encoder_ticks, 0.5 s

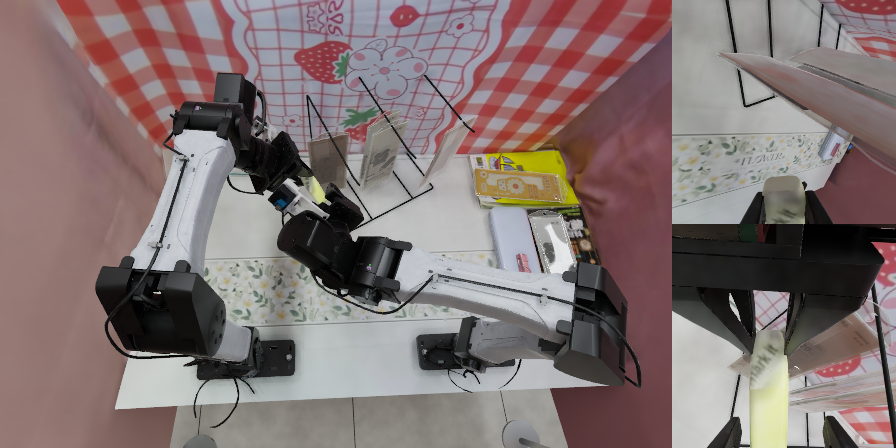R joints 67 83 61 -21 51 -8, 266 59 232, 89 12 -43, 39 -68 62, 50. L joints -6 91 86 -70 35 -34, 316 97 227, 14 -59 -79, 35 -72 60, 24. Camera -30 55 799, 39 -3 -92, -4 -100 1
2810,2995,2740,1809,2631,1961,50,1977,3085,3022,1252,2451,1656,24

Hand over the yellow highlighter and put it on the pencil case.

2785,3009,2739,1852,2576,1925,51,1977,3085,3022,1252,2451,1656,19
